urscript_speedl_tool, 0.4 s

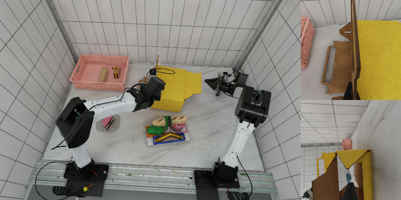R 344 760 655, -81 19 55, 16 98 -10, 0. L 15 682 539, 14 57 81, 99 0 -17, 2. Camera 856, 1 83 56, 100 -1 0

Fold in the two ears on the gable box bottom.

speedl(in_tool([0.048, 0.011, 0.044, 0.11, -0.03, -0.01]), a=5) # right
rq_move(255) # right
speedl(in_tool([0.000, 0.000, 0.000, 0.00, 0.00, 0.00]), a=5) # left
rq_move(255) # left
